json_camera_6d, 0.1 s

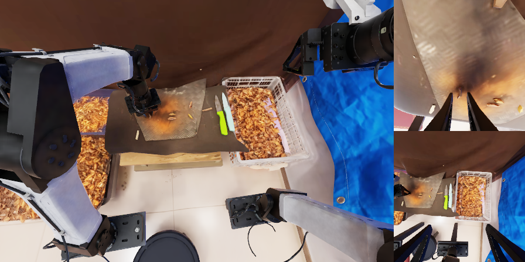R 228 -135 316, -15 -10 98, 98 -12 14, 95. L -179 -65 581, -7 39 92, 91 -36 22, 27. Camera 549, 7 -40 -91
{"right": {"position": [0.228, -0.135, 0.316], "rotation": [-0.101, -0.988, -0.116, 0.983, -0.118, 0.142], "gripper": 0.095}, "left": {"position": [-0.179, -0.065, 0.581], "rotation": [-0.414, -0.849, 0.328, 0.907, -0.357, 0.221], "gripper": 0.027}}

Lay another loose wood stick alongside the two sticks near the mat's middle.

{"right": {"position": [0.228, -0.135, 0.316], "rotation": [-0.101, -0.988, -0.116, 0.983, -0.118, 0.142], "gripper": 0.095}, "left": {"position": [-0.180, -0.058, 0.594], "rotation": [-0.400, -0.839, 0.369, 0.914, -0.332, 0.235], "gripper": 0.028}}
